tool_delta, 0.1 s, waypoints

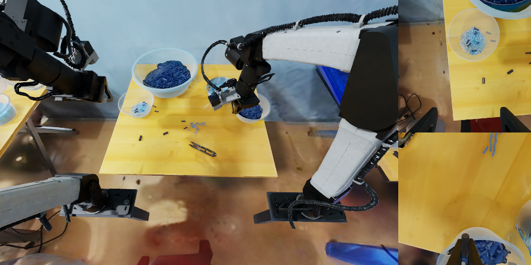R 128 465 379, -10 99 -3, -31 0 95, 8. L -288 341 327, 6 92 38, 100 -3 -10, 71. Camera 551, -1 85 53, 100 1 0

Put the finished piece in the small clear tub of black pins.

R471500477501503492492 L493509519504511494482
